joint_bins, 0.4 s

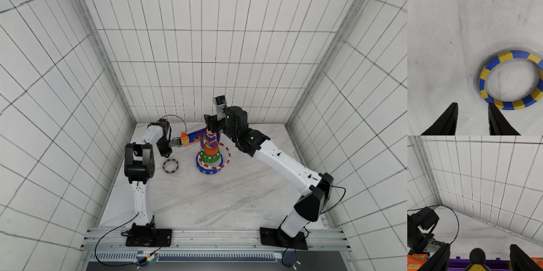R joints 49 97 100 -16 15 5, 415 23 398, 86 46 -23, 46 -89 -2, 64. L joints -3 125 102 -64 0 61, 429 284 61, 4 0 -100, -90 -43 -3, 31. Camera -129 61 893, 65 0 -76, 0 -100 0

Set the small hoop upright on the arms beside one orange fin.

128 128 128 129 128 128 178 128 128 128 128 128 129 83
